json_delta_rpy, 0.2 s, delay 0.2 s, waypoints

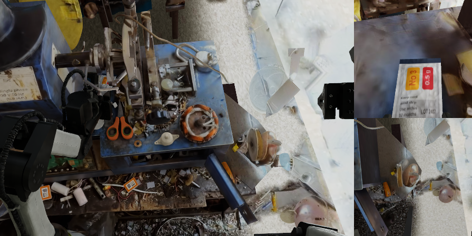R 278 -354 301, 45 0 -89, 0 -100 0, 94. L 461 218 13, 87 -15 -48, -17 -99 1, 42. Camera -10 6 904, 39 -2 -92, -3 -100 1

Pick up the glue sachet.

{"right": {"position": {"x": -0.1, "y": 0.1, "z": 0.1}}, "left": {"position": {"x": 2.7, "y": 8.2, "z": 16.9}, "rotation": {"roll": 0.2, "pitch": -2.6, "yaw": 3.4}, "grip": 0.41}}
